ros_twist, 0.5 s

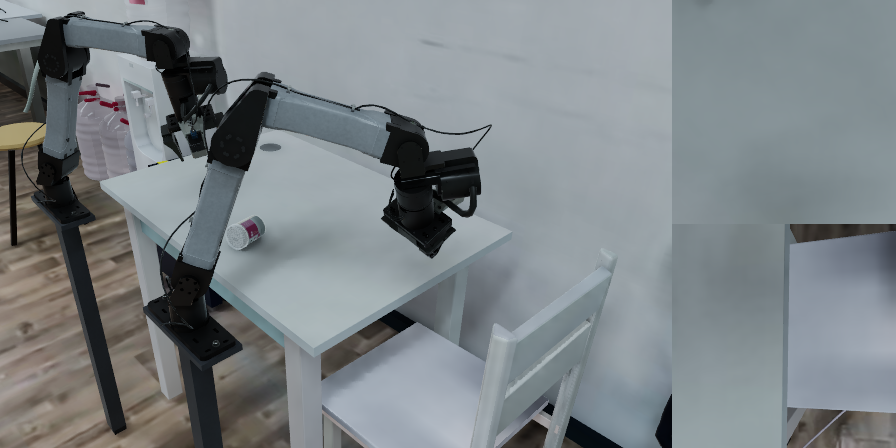R 352 -531 148, 44 23 -87, 2 -97 -25, 64. L 242 22 184, 22 3 -97, -88 43 -19, 92. Camera -368 -1109 696, 58 65 -49, 74 -67 0

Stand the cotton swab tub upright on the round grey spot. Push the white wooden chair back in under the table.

right_twist: {linear: {x: 0.047, y: -0.307, z: -0.015}, angular: {x: -0.31, y: -0.64, z: -0.20}}
right_gripper: {position: 0.057}
left_twist: {linear: {x: -0.029, y: -0.183, z: -0.086}, angular: {x: 0.36, y: 0.04, z: -1.08}}
left_gripper: {position: 0.087}
